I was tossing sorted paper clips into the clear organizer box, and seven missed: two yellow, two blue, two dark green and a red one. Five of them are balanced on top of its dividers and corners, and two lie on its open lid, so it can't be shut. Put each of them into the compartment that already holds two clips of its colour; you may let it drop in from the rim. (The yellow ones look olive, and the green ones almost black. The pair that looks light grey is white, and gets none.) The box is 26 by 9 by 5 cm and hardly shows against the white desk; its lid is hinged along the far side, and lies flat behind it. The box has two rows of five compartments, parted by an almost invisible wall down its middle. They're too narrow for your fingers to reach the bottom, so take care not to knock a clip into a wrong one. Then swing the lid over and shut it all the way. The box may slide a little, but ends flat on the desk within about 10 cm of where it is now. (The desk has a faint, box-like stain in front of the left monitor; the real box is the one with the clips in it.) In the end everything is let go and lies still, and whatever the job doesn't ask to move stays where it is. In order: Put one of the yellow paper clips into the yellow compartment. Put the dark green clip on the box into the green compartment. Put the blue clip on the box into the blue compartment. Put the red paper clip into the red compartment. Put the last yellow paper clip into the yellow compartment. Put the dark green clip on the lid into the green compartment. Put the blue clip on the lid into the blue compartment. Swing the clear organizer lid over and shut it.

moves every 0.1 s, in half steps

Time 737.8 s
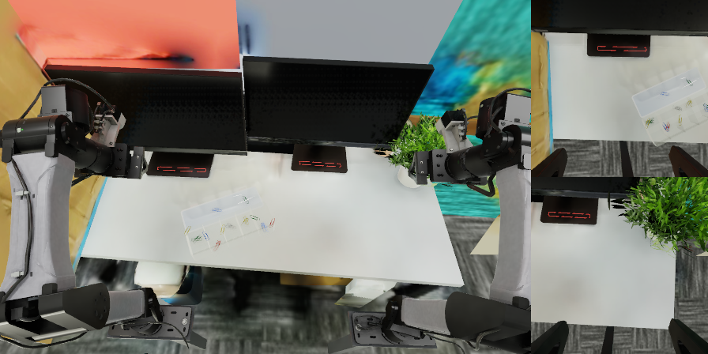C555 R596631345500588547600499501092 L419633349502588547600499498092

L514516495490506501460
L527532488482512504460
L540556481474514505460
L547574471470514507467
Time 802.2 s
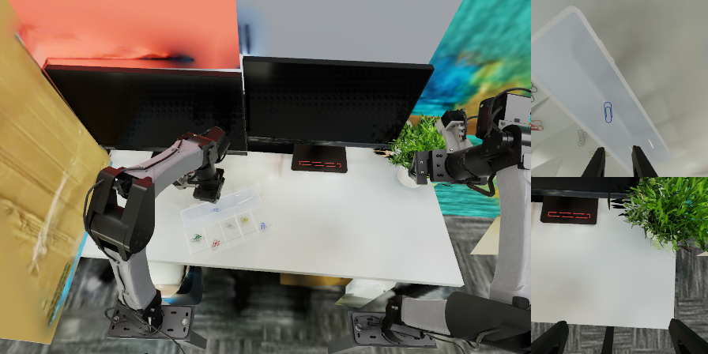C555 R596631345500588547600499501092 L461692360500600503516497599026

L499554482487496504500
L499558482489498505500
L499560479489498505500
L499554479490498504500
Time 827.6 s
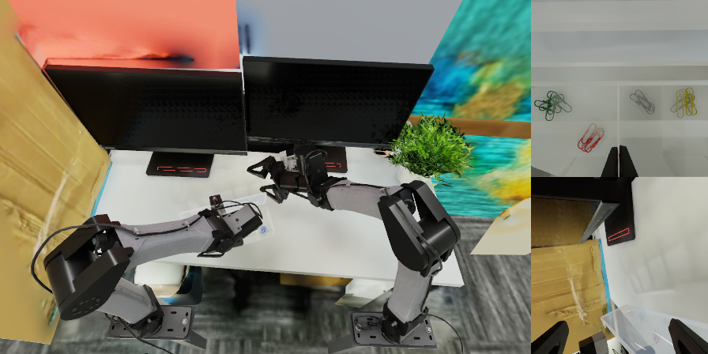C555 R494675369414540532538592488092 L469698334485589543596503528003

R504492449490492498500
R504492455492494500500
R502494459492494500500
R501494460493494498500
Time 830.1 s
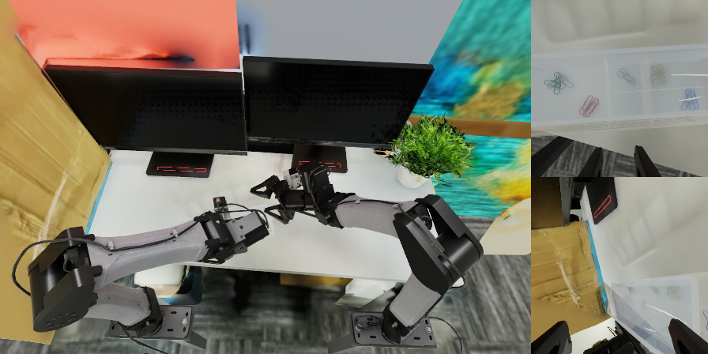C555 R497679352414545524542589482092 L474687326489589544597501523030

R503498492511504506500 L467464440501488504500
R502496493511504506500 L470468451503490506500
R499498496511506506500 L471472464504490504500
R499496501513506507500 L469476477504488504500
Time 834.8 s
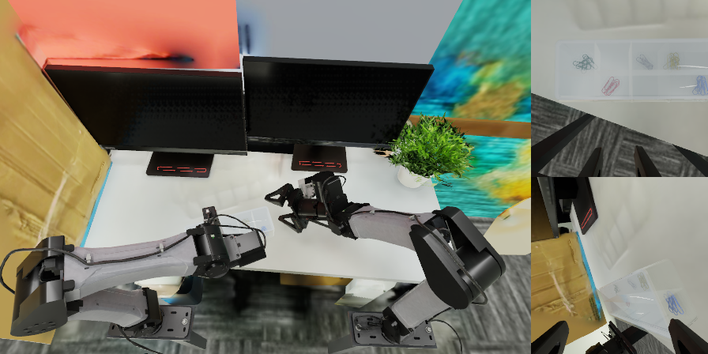C555 R509682350420551530545586475092 L470682317485588545596503528030

R503404503518482519500
R485414495519480520500
R476414498522480523500
R474410502525482526500
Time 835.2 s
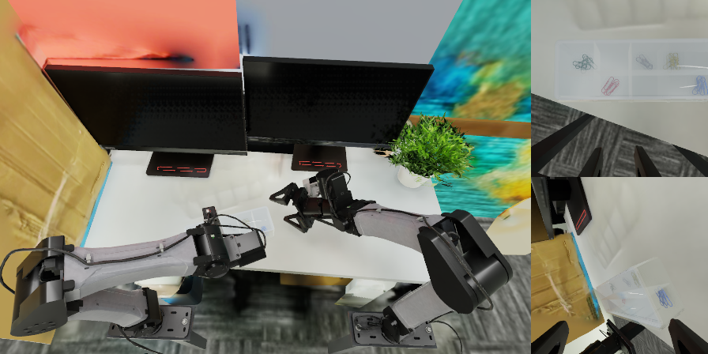C555 R511683349421554528548583472092 L470682317485588545596502528030

R472406505526482527500
R473406507528482526500
R474412508526484525500
R479430507522488520500
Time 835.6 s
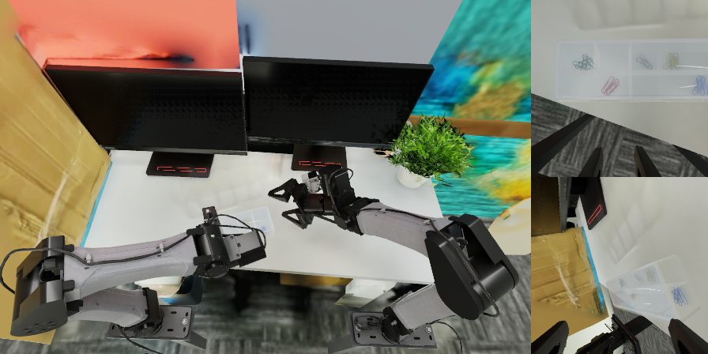C555 R510675349417548528544588480092 L470682317485588545596502528030

R484454504515492516500
R489476503510494510500
R493486504507498507500
R496492504
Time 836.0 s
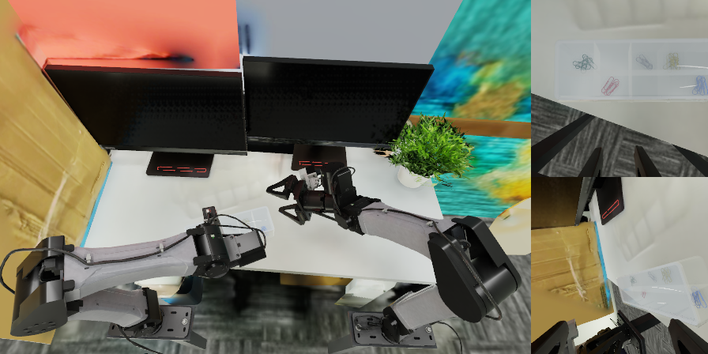C555 R508671349413542527539591486092 L470682317485588545596502528030

hold
R501504501
R503508500
R503510497
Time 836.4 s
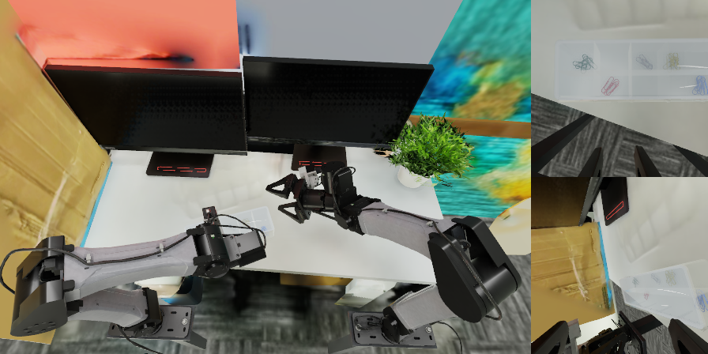C555 R508670350413540528538592487092 L470682317485588545596502528030

R503508497
R503510497
R503510497
R503510497
R503508497
R503508497
R501508499
R501508499
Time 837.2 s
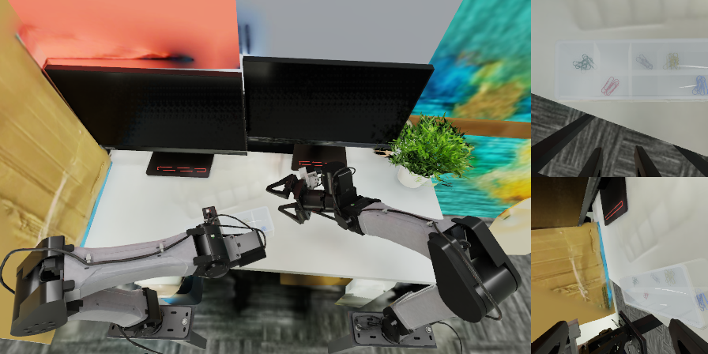C555 R508670350413541528538591487092 L470682317485588545596502528030

R503506500
R503506500
R501504501
hold
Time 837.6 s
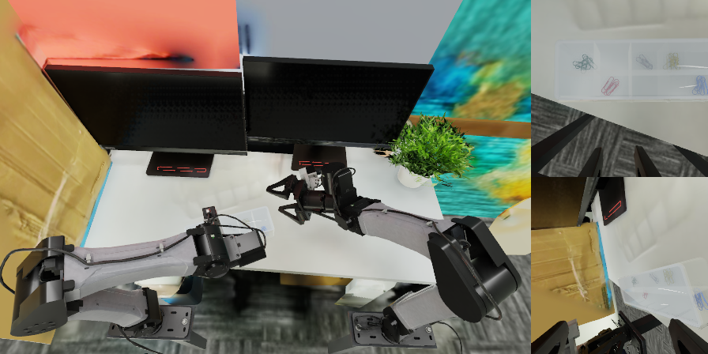C555 R508671350413541528538591486092 L470682317485588545596502528030

hold
hold
hold
hold
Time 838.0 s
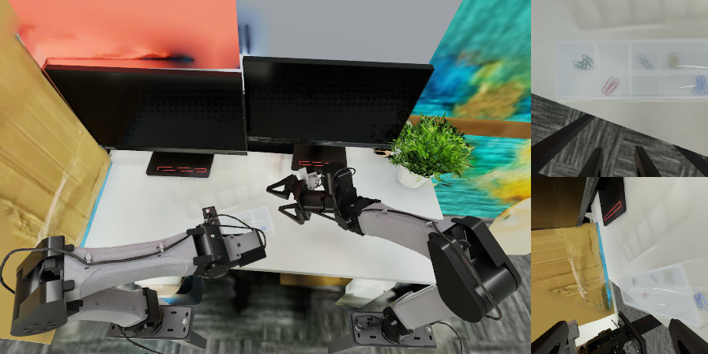C555 R508671350413541528539591486092 L470682317485588545596502528030

done
